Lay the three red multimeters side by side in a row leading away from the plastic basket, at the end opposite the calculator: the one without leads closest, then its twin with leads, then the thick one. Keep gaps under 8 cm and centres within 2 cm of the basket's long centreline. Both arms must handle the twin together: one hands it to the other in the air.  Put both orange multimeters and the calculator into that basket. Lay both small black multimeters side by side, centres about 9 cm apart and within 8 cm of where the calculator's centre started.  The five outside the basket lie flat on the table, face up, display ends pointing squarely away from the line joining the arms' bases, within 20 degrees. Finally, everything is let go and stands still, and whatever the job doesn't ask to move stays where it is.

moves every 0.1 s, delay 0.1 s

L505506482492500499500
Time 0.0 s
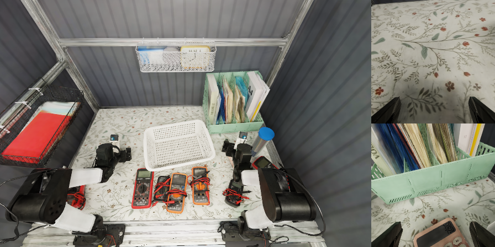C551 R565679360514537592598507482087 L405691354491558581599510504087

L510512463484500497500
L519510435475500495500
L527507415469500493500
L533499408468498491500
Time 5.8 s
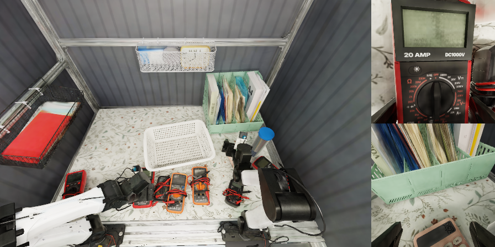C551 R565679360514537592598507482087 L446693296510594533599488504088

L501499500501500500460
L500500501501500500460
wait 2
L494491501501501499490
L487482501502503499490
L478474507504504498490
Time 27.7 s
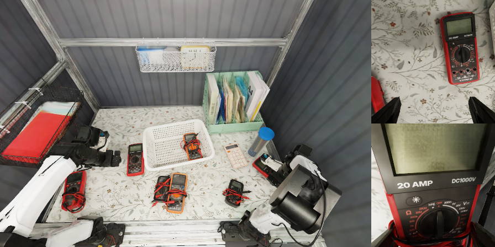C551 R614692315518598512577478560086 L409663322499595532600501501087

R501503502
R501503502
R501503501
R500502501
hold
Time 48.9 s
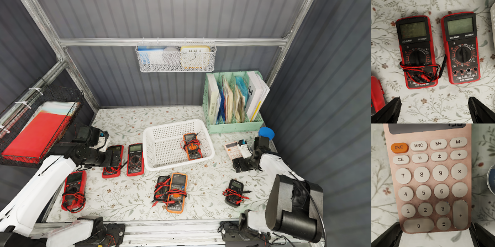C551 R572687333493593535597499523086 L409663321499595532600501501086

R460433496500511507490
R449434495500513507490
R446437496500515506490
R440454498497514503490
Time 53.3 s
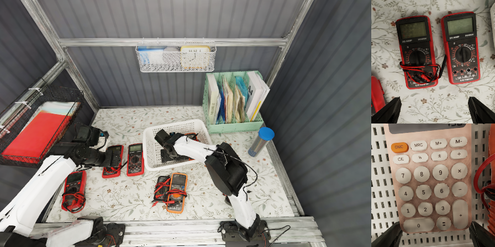C551 R483692342497596527599498515086 L409663321499595532600501501086

hold
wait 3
R502486497 L496505491504498498500
R504472495 L491510483508496495500
R511455497498499498500 L482515464516492492500
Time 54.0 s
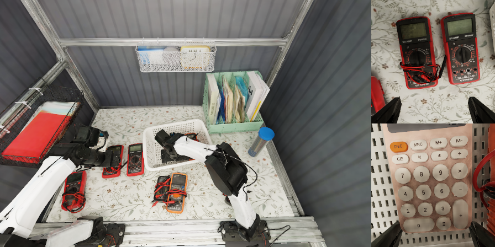C551 R485693340500597525599496515087 L408664319499593536600500502086

R514437501499498498500 L473516453522490490500
R531430501 L476516450524492491500
R550433496503499500500 L483514453523496492500
R571439488504500499500 L491512467520502494500
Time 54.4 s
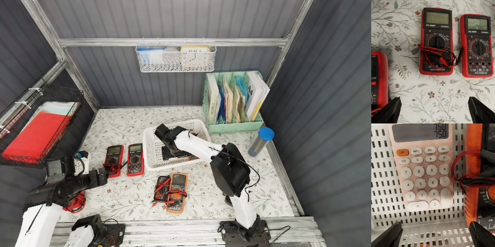C551 R492678340502597523599494514087 L396667302495580560597491521086

R579446483504499499500 L496512474517506494500
R581457481506498501500 L501509483516509495500
R580464482507498503500 L502505488518510496500
R579476482508497505500 L500503491519511499500
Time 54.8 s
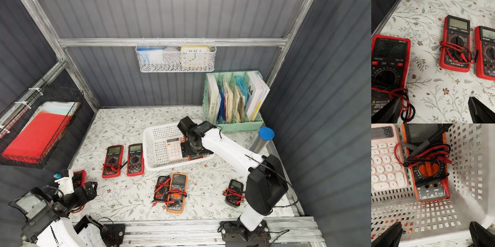C551 R519666334504597526599493509087 L388670291488572569594486531086

R576483484509496506500 L495501492519510501500
R570492485508495506500 L485501490519508504500
R563495488507495505500 L476498488519506508500
R546496493506496504500 L465501484518504509500
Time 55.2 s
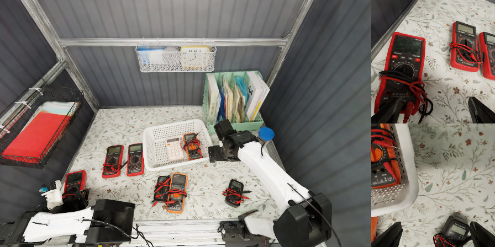C551 R547664326503596528600496502087 L380672285487564576593480532086

R533496496505498503500 L456503482517502510500
R514494501506497502500 L461506489514500508500
R503492504506496502500 L467509496512498507500
R497491506506495502500 L481508505508497506500
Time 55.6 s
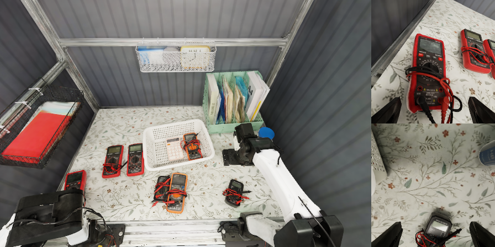C551 R556666324503596527600497500087 L368677279487555583593477529086

R497491507506496502500 L489507510507497503500
R497491507506497502500 L500504512507498500500
R498491506506497502500 L507500511507499497500
R498491506506498502500 L507497508507498496500
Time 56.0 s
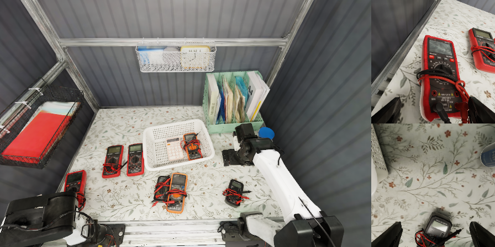C551 R556665324501596528600498502087 L365680280484554583594483529086

R499493505505499501500 L507496507507498496500
R499496503 L507497507507498495500
R499499502 L507497507507498495500
L507497507507498495500
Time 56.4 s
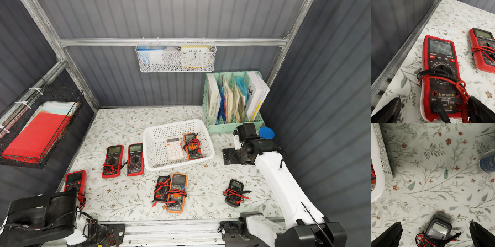C551 R556663326500595532600499503087 L365679280484554583594483530086

L508497507507498495500
L507497506506499496500
L505497505504499497500
L503497503503500498500
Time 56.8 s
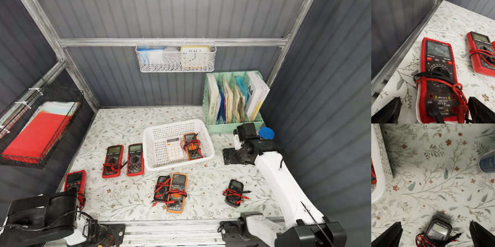C551 R556663326500595532600499503087 L366679281484550585593480530086

L503499502
L502500501
hold
hold
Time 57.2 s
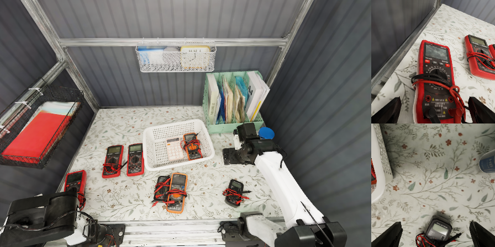C551 R556663326500595532600499503087 L367678282484549586593478530086

hold
L502504502499500500500
L502506505499499500500
L502508508
L498507507499497502500
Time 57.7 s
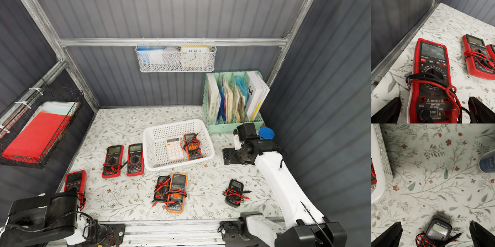C551 R556663326500595532600499503087 L369680284487549586592475529086

L494509508499497503500
L492512508499497503500
L490514510499497503500
L489515510499497503500
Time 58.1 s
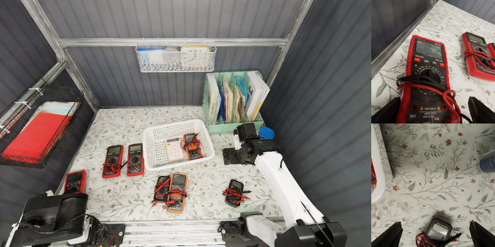C551 R556663326500595532600499503087 L370684287486549586592475529086

L489516510499497503500
L489516510499496503500
L488515510499496503500
L487515510499496503500
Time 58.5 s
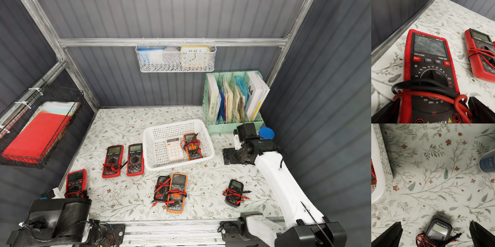C551 R556663326500595532600499503087 L371690292487549586592474528086

L485509505499496504500
L485505501498496504500
L486501498498496504500
L487500498497497505500
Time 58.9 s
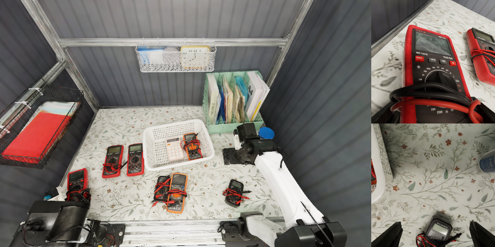C551 R556663326500595532600499503087 L371692294487548587591472529086

L488501498497498505500
L489501497497498506500
L490501497497498505500
L492501497498498504500
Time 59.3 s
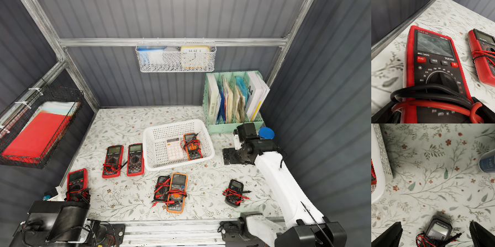C551 R556663326500595532600499503087 L370692294486548586592473530086

L494501498498499504500
L496501498498499503500
L497500499
hold
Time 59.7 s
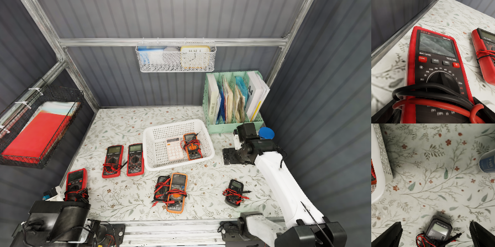C551 R556663326500595532600499503087 L368692293483549585592477532086

hold
hold
hold
L501500500500500499460
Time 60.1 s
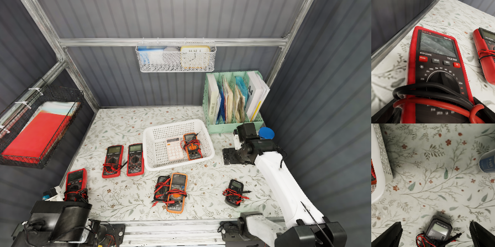C551 R556663326500595532600499503087 L368692293483550585592477532086

L501500500500501499460
L501501500500500499460
L501500500500500499460
L501500500500501499460
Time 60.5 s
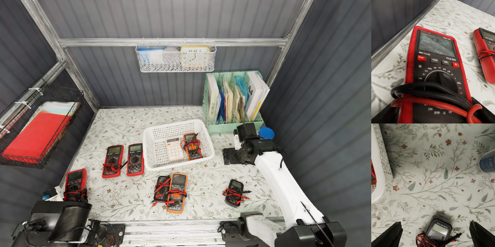C551 R556663326500595532600499503087 L368692293483550585592477532082

L500486502502501500490
L499471504505502501490
L497459506506502502490
L496451509508503503460
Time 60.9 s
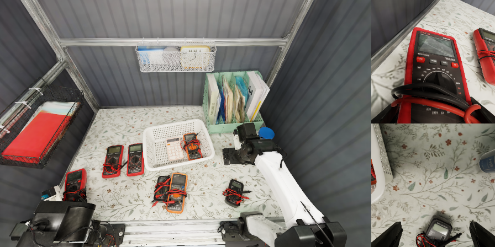C551 R556663326500595532600499503087 L368689292482552584592478533079

L492455523511506507460
L490461536513509510460
L492470550514512510460
L491473556516514511490
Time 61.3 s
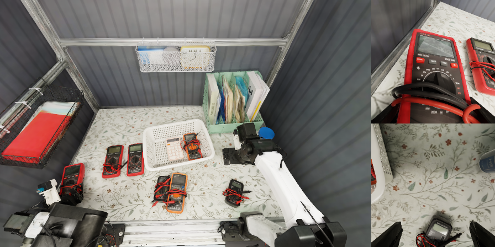C551 R556663326500595532600499503087 L367682300487548587595481525079

L493481551515513511490
L492485545515511511490
L492481546510507510490
L493476552506504508490
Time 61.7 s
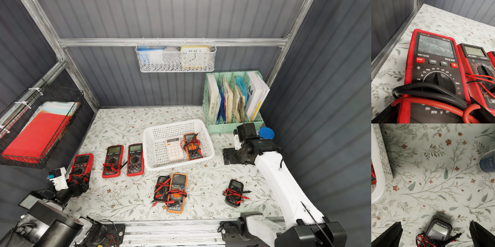C551 R556663326500595532600499503087 L368686313498546589597478513079

L497475550505504508490
L494475544507504508490
L493483528509503508490
L494490517510503508490
